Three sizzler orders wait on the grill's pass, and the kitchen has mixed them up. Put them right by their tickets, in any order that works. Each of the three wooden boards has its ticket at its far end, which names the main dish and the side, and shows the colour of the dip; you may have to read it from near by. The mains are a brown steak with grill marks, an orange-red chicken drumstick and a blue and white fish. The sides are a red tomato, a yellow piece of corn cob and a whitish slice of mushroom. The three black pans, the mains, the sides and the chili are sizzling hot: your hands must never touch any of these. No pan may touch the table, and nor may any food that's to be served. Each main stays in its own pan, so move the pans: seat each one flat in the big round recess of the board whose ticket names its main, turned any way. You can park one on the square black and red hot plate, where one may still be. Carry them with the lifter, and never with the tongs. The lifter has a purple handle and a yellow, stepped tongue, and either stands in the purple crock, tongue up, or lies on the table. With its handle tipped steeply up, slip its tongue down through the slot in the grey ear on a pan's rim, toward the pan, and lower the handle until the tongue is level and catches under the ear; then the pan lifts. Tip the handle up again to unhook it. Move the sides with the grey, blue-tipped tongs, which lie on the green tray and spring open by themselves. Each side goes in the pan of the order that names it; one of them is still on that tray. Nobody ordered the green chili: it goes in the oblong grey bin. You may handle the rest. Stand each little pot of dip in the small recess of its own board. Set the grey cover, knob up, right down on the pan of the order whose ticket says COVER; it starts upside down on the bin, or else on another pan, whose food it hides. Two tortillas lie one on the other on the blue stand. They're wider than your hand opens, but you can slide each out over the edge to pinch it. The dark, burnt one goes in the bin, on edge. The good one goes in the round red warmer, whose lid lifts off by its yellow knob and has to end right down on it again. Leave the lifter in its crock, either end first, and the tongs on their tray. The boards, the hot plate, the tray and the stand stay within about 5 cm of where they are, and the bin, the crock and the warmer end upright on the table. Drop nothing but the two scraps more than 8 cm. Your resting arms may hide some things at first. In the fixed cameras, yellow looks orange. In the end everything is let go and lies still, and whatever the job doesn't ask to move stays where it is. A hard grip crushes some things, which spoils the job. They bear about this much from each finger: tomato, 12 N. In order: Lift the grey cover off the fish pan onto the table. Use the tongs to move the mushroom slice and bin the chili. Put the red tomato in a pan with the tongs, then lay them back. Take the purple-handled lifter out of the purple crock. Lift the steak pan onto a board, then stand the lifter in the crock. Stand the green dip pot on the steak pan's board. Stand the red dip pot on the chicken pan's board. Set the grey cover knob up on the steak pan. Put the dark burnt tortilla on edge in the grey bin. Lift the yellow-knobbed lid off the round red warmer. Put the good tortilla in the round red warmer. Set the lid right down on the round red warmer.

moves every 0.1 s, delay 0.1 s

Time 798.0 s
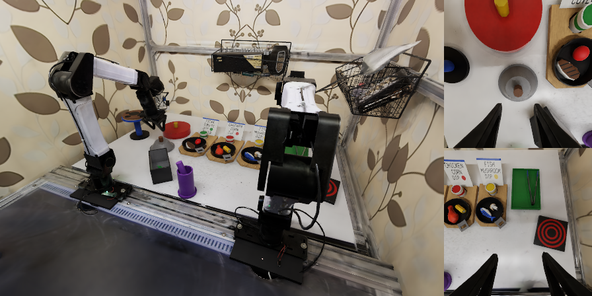C532 R556587404520583552594500465068 L426609470511597523591500459052

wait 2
L500501500
L500503501
L501509501
L501514502
L501523502
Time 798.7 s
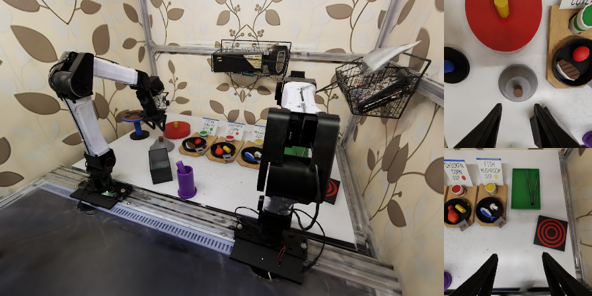C532 R556587404520583552594500465068 L426609471511596524591500459052

L500532501
L501536502
L501536503
L501531503
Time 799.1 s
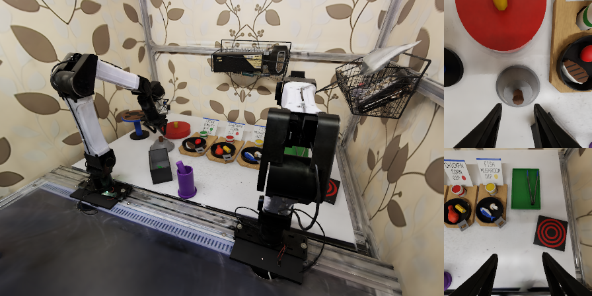C532 R556587404520583552594500465068 L427616471511597524591500459052

L501526502
L501520502
L500517501
L499514499
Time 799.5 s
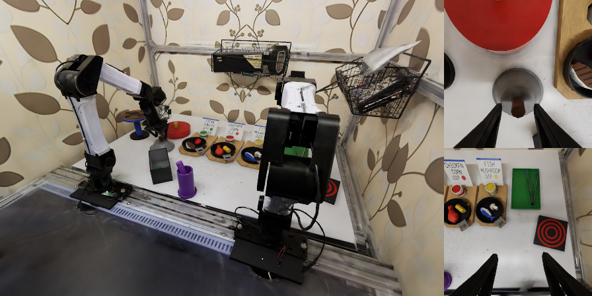C532 R556587404520583552594500465068 L427620472511596525591500459052

L498513497
L498513496
L498513496
L498513495497500501460
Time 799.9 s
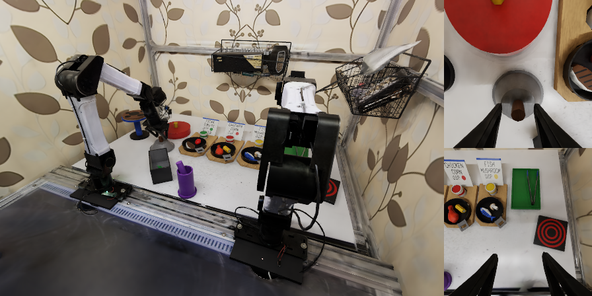C532 R556587404520583552594500465068 L427621473512596526591500459052

L498511496497500501460
L499506498499500501479
L499504499499500501492
L499504499499500501492
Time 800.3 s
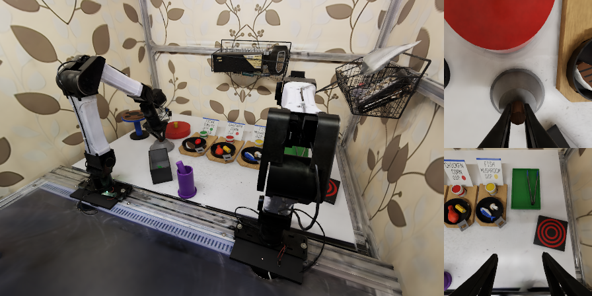C532 R556587404520583552594500465068 L427623472511596524591500459021

L499504499499500501492
L499504499
L499504499
L499504499
L499504499
L499504499
L499504499
L499504499
L499504499
L499504499
L499504499
L499504499
L499504499
L499504498
L499495500502500499490
L500486502505500498490
L501475503508500497490
L502465504510500496490
L501457503505500498490
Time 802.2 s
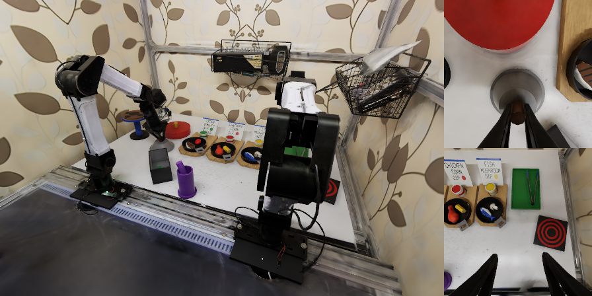C532 R556587404520583552594500465068 L427622472512596526591500459021

L501454500499500500490
L510452497496503502490
L518454493496505502490
L531463485495510502490
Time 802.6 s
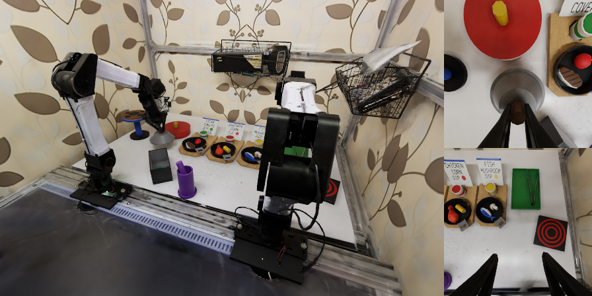C532 R556587404520583552594500465068 L429610474512595527591500458021

L538468482495512502490
L546473482497514501490
L551476484499515500490
L554484484499515499490
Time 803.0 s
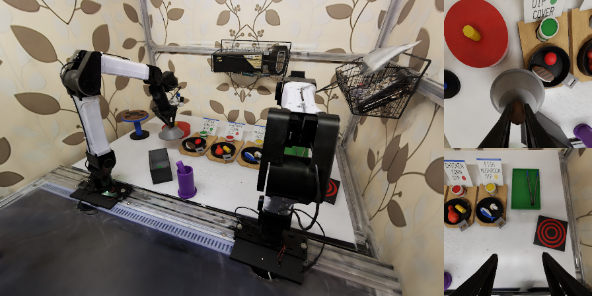C532 R556587404520583553594500465068 L444604470514597522583500444021

L556491486500516499490
L543500490500512498490
L530504493501508498490
L515504499502503497490
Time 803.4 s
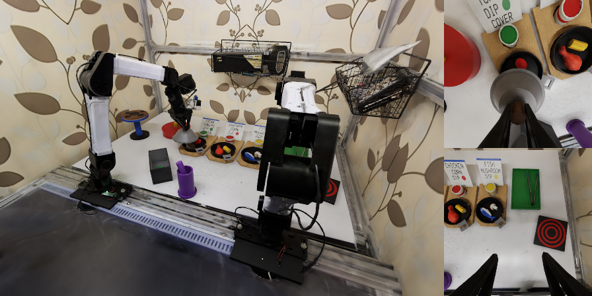C532 R556587404520583553594500465068 L460606465516597517572500431021

L508505503503501496490
L505504502502501497490
L504501502502500497490
L505495503502500497490
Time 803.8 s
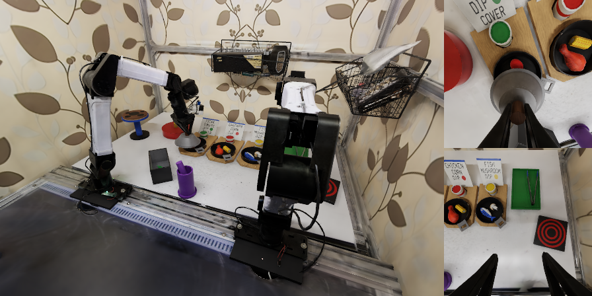C532 R556587404520583553594500465068 L462611464516597516571500430021

L504492503502500497490
L503491502502500497490
L503491501501500497490
L503491501
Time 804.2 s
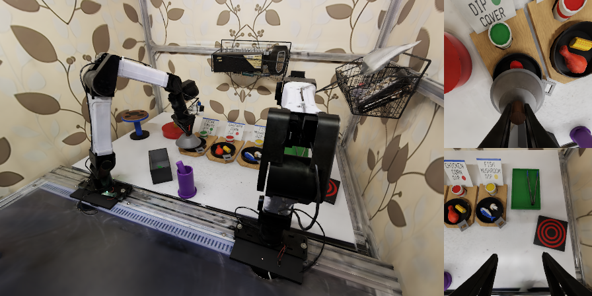C532 R556587404520583553594500465068 L463611465517597517571500430021

L502491501
L502491501
L502491501
L503491500
L503491500
L502491501
L501492501
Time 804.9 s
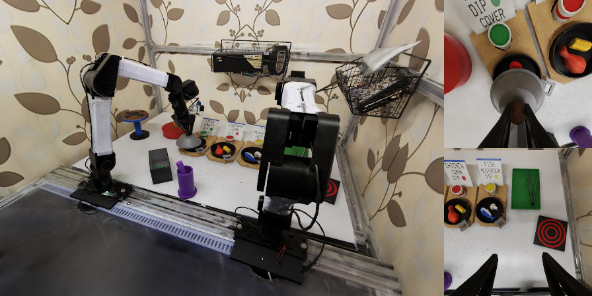C532 R556587404520583553594500465068 L463611465517597517571500430021

L500494500
L500496499
L499498499
hold
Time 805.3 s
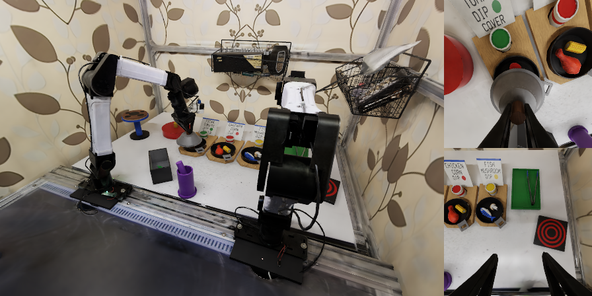C532 R556587404520583553594500465068 L463609465519597518571499430021

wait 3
L502501502
L503501505
L508502511
L512505516
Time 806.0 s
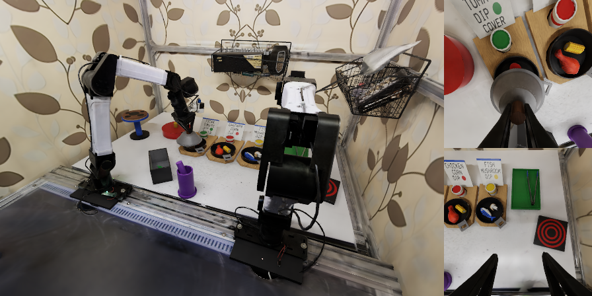C532 R556587404520583553594500465068 L464608466520596519571499430021

L513513517
L510523515497500503490
L504526508497500504490
L501523505498500503490
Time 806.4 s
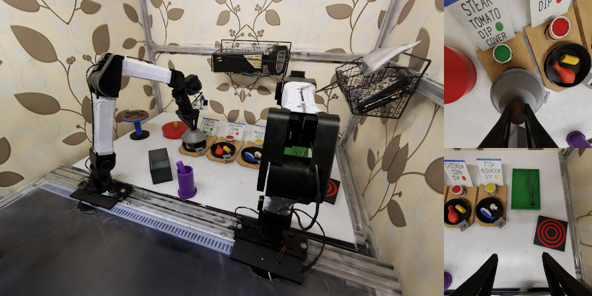C532 R556587404520583553594500465068 L468608470521596520571499430021

L501517504
L501516504
L500516503
L499516503
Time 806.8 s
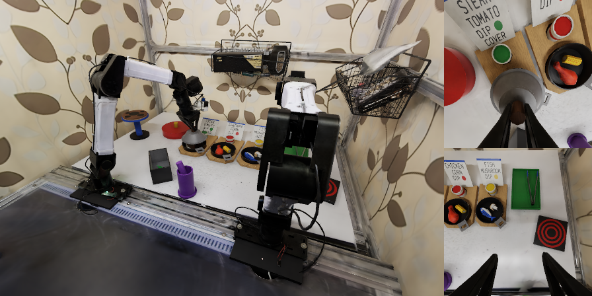C532 R556587404520583553594500465068 L468609471521596520571499430021

L499516503
L499516503
L499515502
L498512501
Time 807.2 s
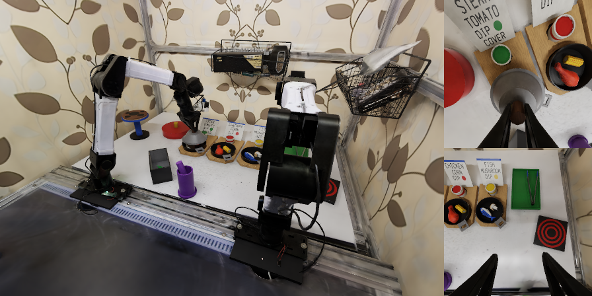C532 R556587404520583553594500465068 L469610471520596519571499430021

L498507500
L498502501
hold
hold
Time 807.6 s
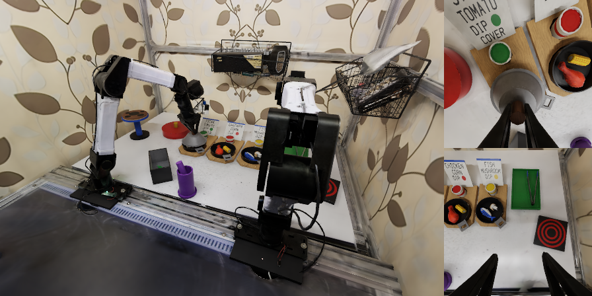C532 R556587404520583553594500465068 L469613471519596518571499429021

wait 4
L500500499
L500501499
L500501498
L500502498
L500502499
L501503500
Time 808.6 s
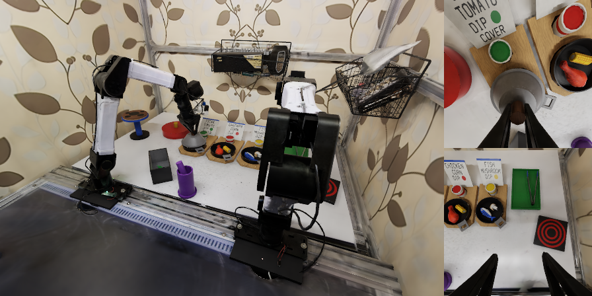C532 R556587404520583553594500465068 L468614471518597518571499429021

L501503500
L502503501
L502503501
L502502501
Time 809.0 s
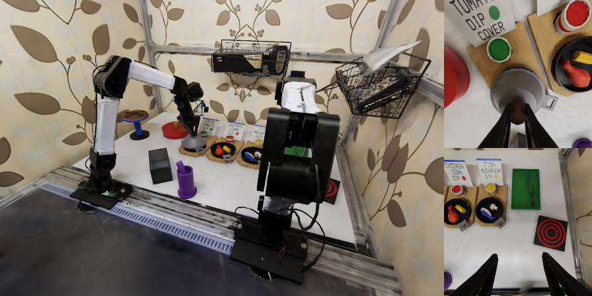C532 R556587404520583553594500465068 L468615471518597518571499429021

hold
hold
hold
L500501499500500500526
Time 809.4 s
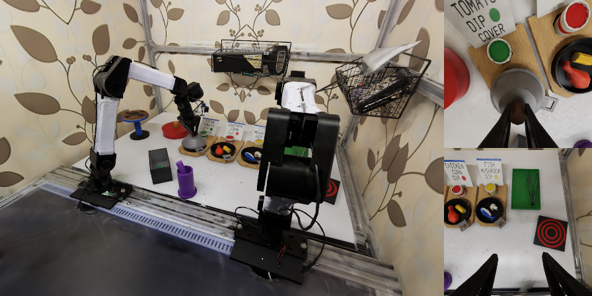C532 R556587404520583553594500465068 L468615471519596518571499429021

L500501499500500500526
L500500499500500500517
hold
L501498500
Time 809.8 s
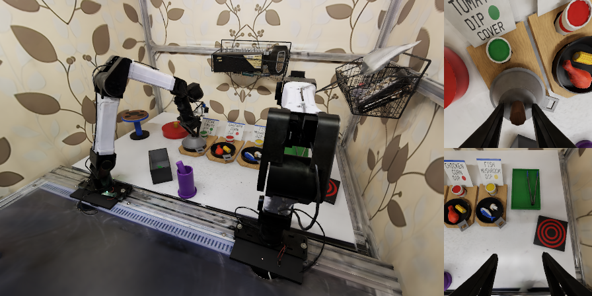C532 R556587404520583553594500465068 L468616471519597518571499429046

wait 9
L501488501502500498500
L502477502504500496500
L502468502506500494500
L502458502507500493500
L501465500503500497500
L499476499498500501500
L492472497499501504524
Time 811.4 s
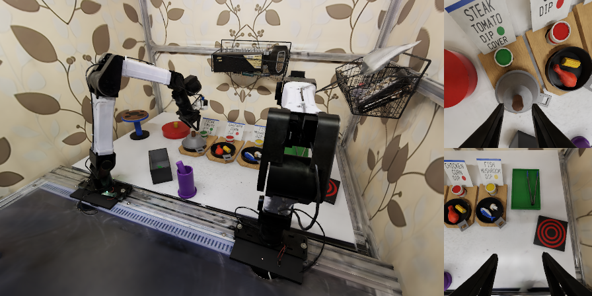C532 R556587404520583553594500465068 L469607472523594523571500429046

L484465495501502505524
L468469495508506508513
L454470497515509509500
L434480501525514512500
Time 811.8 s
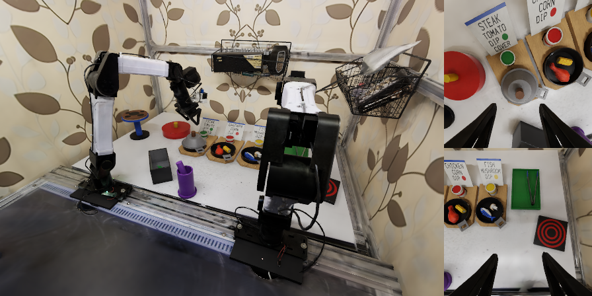C532 R556587404520583553594500465068 L465598471521595525569504427069

L423492506532517514500
L421501512537520516500
L425501519540522516500
L431496525543524515500
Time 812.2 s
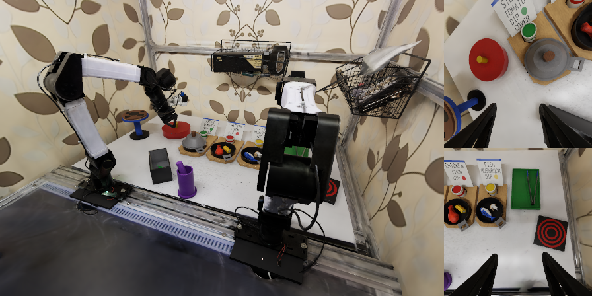C532 R556587404520583553594500465068 L439599468514588545555531422069

L433492527545525515500
L436489526546527516500
L439486525546529517500
L443488523544531518500
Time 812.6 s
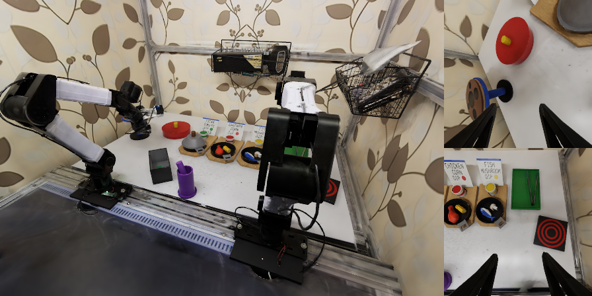C532 R556587404520583553594500465068 L410605471510570571536564432069

L446491522543534518500
L450488519544537519500
L454481517546539520500
L475476520542536519500
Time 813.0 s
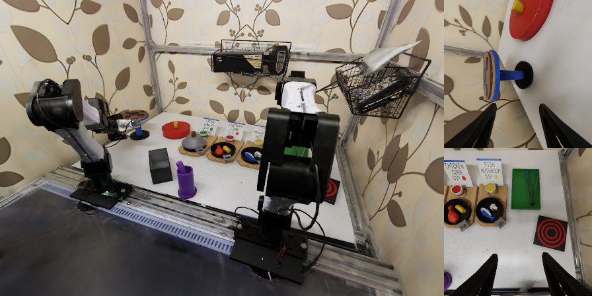C532 R556587404520583553594500465068 L383611474515549586518584449069

L494470522538532518500
L513465522531525515500
L513468519523517511500
L511475512515510508500
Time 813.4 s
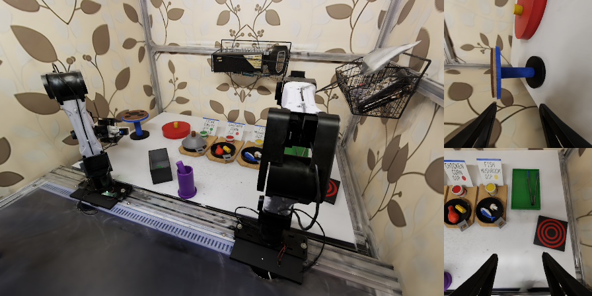C532 R556587404520583553594500465068 L377611480531529591500595470069

L509483506510507505500
L506490503506505503500
L505493501504504501500
L504495501503504501500
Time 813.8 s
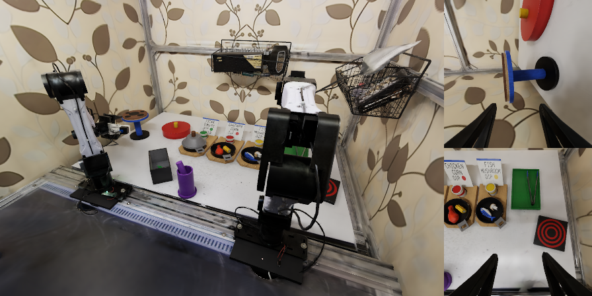C532 R556587404520583553594500465068 L378607482534523591494597478069

L504496501502503500500
L503497501502503500500
L503498501
L502499500
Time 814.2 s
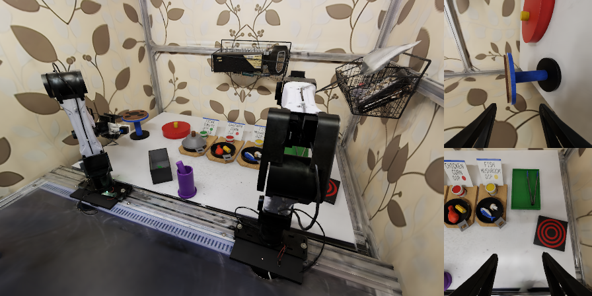C532 R556587404520583553594500465068 L379606482536521591493598480069

hold
hold
hold
hold
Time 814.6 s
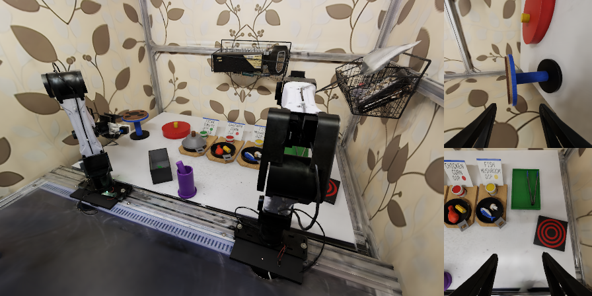C532 R556587404520583553594500465068 L380606482537520591492598481069

L501500504
L503501508
L507502519
L508504527
L508504532499496500500
L505504533499495500500
